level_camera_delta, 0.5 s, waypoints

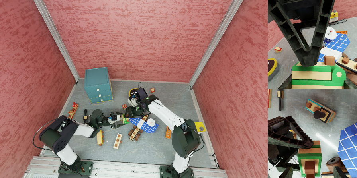R -28 740 369, -61 79 -4, 75 59 31, 62. L -62 768 362, 97 14 21, 16 29 -94, 63. Camera 896, 1 77 64, 100 -1 0

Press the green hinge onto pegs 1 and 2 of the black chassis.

R484517497499499501499 L500499500500500500459
